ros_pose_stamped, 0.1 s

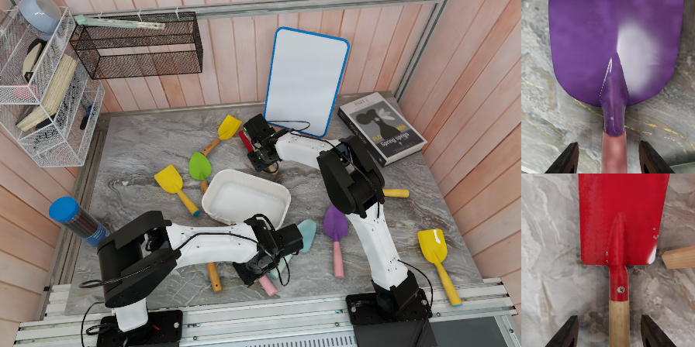R 482 -32 22, 48 11 -87, 45 -88 14, 48. L 119 18 18, 8 8 -99, 52 -85 -3, 49. Camera -116 1 846, 55 -2 -84, -8 -100 -2
right_pose: {position: {x: 0.4820, y: -0.0321, z: 0.0220}, orientation: {x: 0.935, y: 0.245, z: 0.255, w: 0.008}}
right_gripper: {position: 0.0478}
left_pose: {position: {x: 0.1195, y: 0.0181, z: 0.0181}, orientation: {x: -0.961, y: -0.270, z: -0.049, w: 0.027}}
left_gripper: {position: 0.0491}

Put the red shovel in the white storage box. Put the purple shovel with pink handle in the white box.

right_pose: {position: {x: 0.4835, y: -0.0387, z: 0.0084}, orientation: {x: 0.936, y: 0.241, z: 0.255, w: 0.010}}
right_gripper: {position: 0.0054}
left_pose: {position: {x: 0.1215, y: 0.0141, z: 0.0107}, orientation: {x: -0.961, y: -0.270, z: -0.048, w: 0.018}}
left_gripper: {position: 0.0077}
